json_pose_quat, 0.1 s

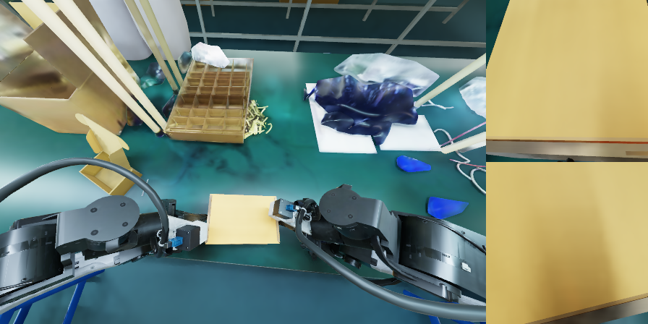R 66 -93 155, 7 65 -76, 96 -25 -12, 0. L 73 109 182, 19 -72 -67, -97 -2 -25, 0. Camera 66 4 554, 39 1 -92, 2 -100 -1
{"right": {"position": [0.066, -0.093, 0.155], "rotation": [0.254, -0.755, -0.557, -0.235], "gripper": 0.000}, "left": {"position": [0.073, 0.109, 0.182], "rotation": [0.190, 0.617, -0.673, 0.361], "gripper": 0.000}}

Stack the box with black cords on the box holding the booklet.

{"right": {"position": [0.063, -0.077, 0.174], "rotation": [0.294, -0.721, -0.570, -0.264]}, "left": {"position": [0.063, 0.104, 0.166], "rotation": [0.215, 0.616, -0.666, 0.362]}}
